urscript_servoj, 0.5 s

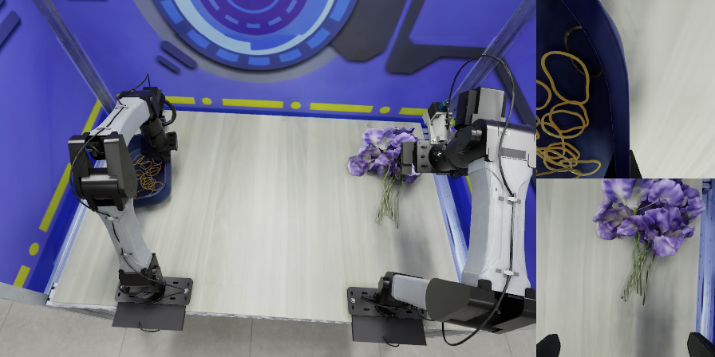R joints -8 74 92 -83 -6 -9, 264 -333 291, 43 3 -90, 4 -100 -2, 92. L joints 5 117 94 -70 0 -9, 377 340 78, -4 -1 -100, 23 -97 0, 5. Camera -130 -8 873, 50 3 -87, 5 -100 0
servoj([-0.1446, 1.2959, 1.6110, -1.4465, -0.0961, -0.1622]) # right
rq_move(0) # right
servoj([0.0809, 2.0402, 1.6479, -1.2232, 0.0036, -0.1561]) # left
rq_move(241) # left

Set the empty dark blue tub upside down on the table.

servoj([0.0885, 1.1286, 1.4450, -1.3392, -0.0835, 0.0461]) # right
servoj([-0.0027, 1.8500, 1.5706, -1.1854, 0.2347, -0.3527]) # left
rq_move(255) # left
